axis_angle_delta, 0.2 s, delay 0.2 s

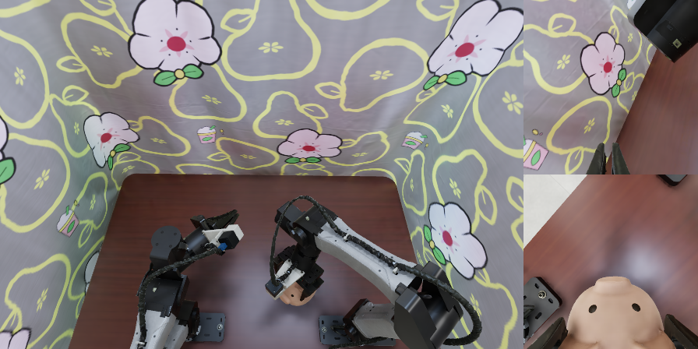R 92 -47 116, -40 23 -89, 69 71 -12, 81. L 226 101 248, 72 -69 -12, -55 -46 -69, 8. Camera -82 20 908, 55 2 -84, 2 -100 -1

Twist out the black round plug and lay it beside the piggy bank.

right position: 1.3 0.3 2.4; rotation: -0.03 0.36 -0.93 22.5; gripper: 6.3
left position: -0.1 -0.7 0.2; rotation: 0.05 -0.79 -0.61 6.8; gripper: 0.7
